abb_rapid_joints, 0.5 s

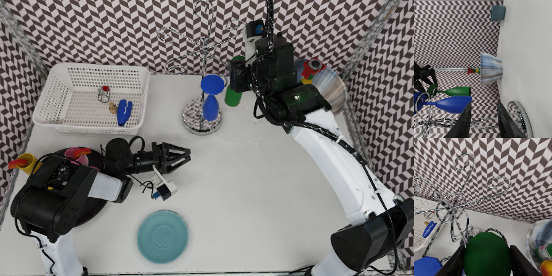R joints 24 101 104 -30 9 6, 489 -108 334, 86 23 -46, 25 -97 -2, 58. L joints -19 114 40 74 61 91, 338 34 126, 18 -98 -1, -1 1 -100, 35. Camera -12 4 851, 49 -4 -87, -2 -100 3
T_ROB_R: MoveAbsJ [24.3,100.6,104.2,-30.1,8.6,5.6], vmax, fine, tool0;
T_ROB_R: g_MoveTo 57.5;
T_ROB_L: MoveAbsJ [-19.2,114.5,39.8,73.7,60.7,91.1], vmax, fine, tool0;
T_ROB_L: g_MoveTo 35.3;

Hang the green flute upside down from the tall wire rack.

T_ROB_R: MoveAbsJ [24.2,99.7,104.2,-30.9,8.0,5.6], vmax, fine, tool0;
T_ROB_R: g_MoveTo 17.2;
T_ROB_L: g_MoveTo 35.9;
